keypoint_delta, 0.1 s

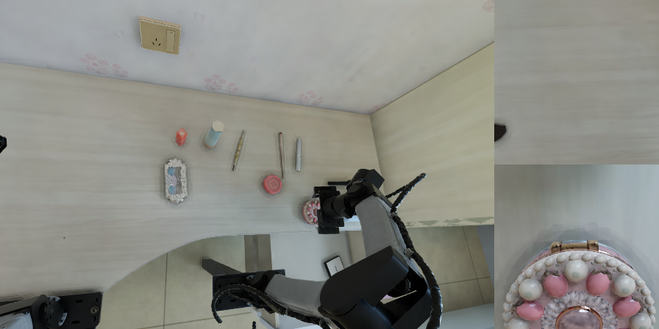R 449 662 77, 12 99 -1, 2 -1 -100, 93. L -267 395 121, 0 88 47, 100 -1 1, 93. Camera 705, 30 91 29, 95 -32 0

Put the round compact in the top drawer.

R505512502501499501502501501 L500500500505500500496500500
